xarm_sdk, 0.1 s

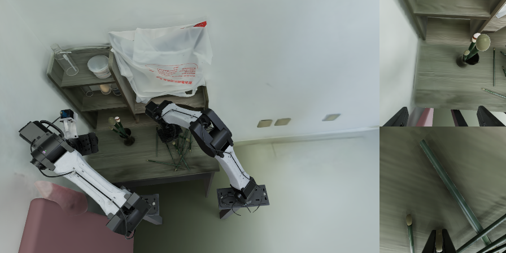R 283 56 14, -6 -3 -100, 42 -91 1, 9. L 186 341 274, 56 5 -83, 9 -100 0, 78. Camera -152 -14 965, 47 -2 -88, -8 -100 -2
right.set_servo_cartesian([283.5, 55.5, 14.4, 179.5, 3.8, 24.6])
right.set_gripper_position(77)
left.set_servo_cartesian([185.6, 341.0, 273.5, -180.0, -34.3, 5.0])
left.set_gripper_position(697)

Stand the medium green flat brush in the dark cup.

right.set_servo_cartesian([286.7, 59.0, 32.8, 179.6, -1.9, 24.6])
right.set_gripper_position(21)
left.set_servo_cartesian([185.3, 341.2, 273.3, -179.9, -34.3, 5.0])
left.set_gripper_position(704)
